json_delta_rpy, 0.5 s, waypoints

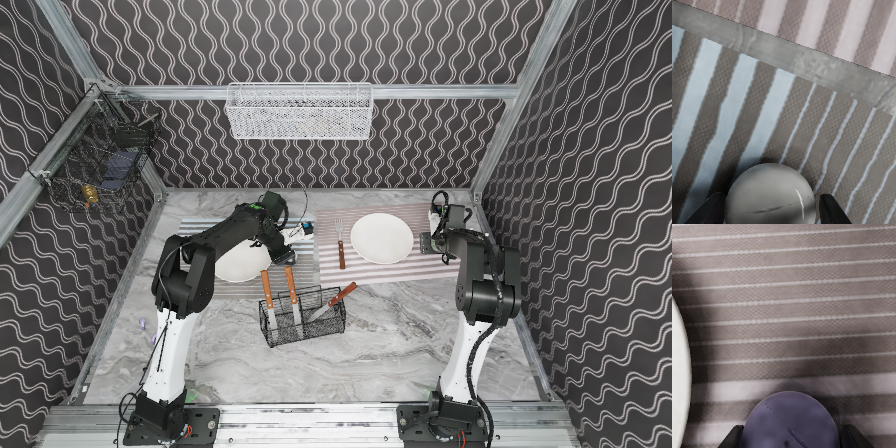R 494 -371 19, 56 1 -83, 3 -100 0, 53. L 451 76 22, 13 -31 -94, -92 -39 0, 54. Camera -116 -58 888, 62 -1 -78, -1 -100 0

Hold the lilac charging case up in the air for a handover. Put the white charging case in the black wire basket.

{"right": {"position": {"x": 0.0, "y": -0.2, "z": 0.3}, "rotation": {"roll": 0.0, "pitch": -0.1, "yaw": 0.0}, "grip": 0.48}, "left": {"position": {"x": 0.2, "y": -0.1, "z": 0.1}, "grip": 0.48}}
